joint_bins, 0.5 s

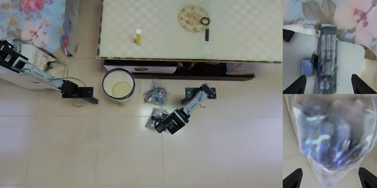R joints 131 166 67 8 -1 60, -197 -208 103, 0 -1 -100, 95 -32 0, 92. L joints 66 138 132 -68 24 52, 280 886 527, 48 7 -88, 17 -99 2, 75. Camera -222 -12 1409, 21 0 -98, 1 -100 0

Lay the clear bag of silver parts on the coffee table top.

128 148 145 131 128 128 255 128 128 128 128 128 128 206
